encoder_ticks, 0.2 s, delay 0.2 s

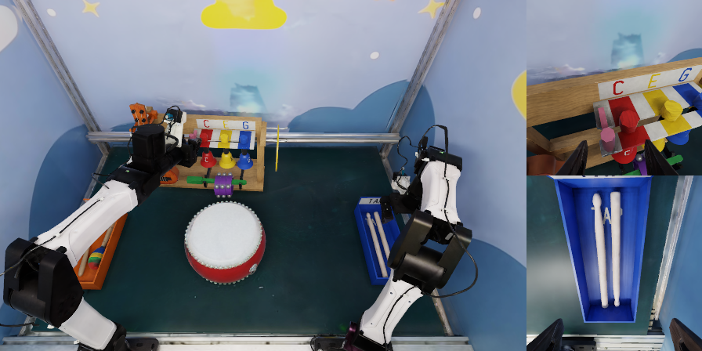R joints -26 109 100 -82 1 -27, 317 -466 155, -1 0 -100, 0 -100 0, 95. L joints -18 93 78 -4 0 -1, 486 141 305, 89 -30 -33, -32 -95 0, 52. Camera -130 -60 893, 64 -1 -77, 0 -100 1
1750,3290,3185,1116,2054,1743,95,1849,3104,2933,1997,2053,2042,52

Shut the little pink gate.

1750,3290,3185,1116,2054,1743,95,1863,3014,2881,1938,2055,2045,95
